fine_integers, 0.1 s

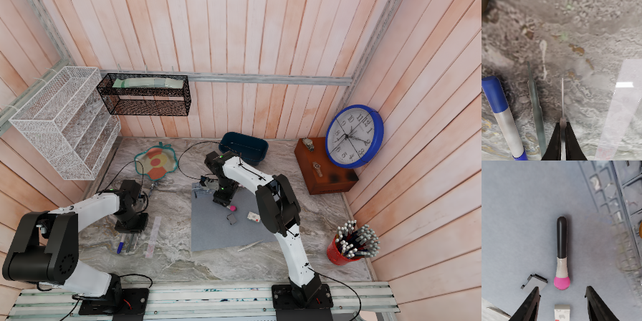R 344 -48 56, -2 -2 -100, 91 -42 -1, 48. L 232 293 17, -1 0 -100, -1 -100 0, 5. Camera -105 -59 853, 64 -5 -77, -3 -100 4
34411,-4849,5650,26405,16899,-380,4796,23243,29314,1692,-31377,122,132,505

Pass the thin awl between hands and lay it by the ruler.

34411,-4849,5650,26405,16899,-380,4817,23092,29373,1720,-31381,110,185,0
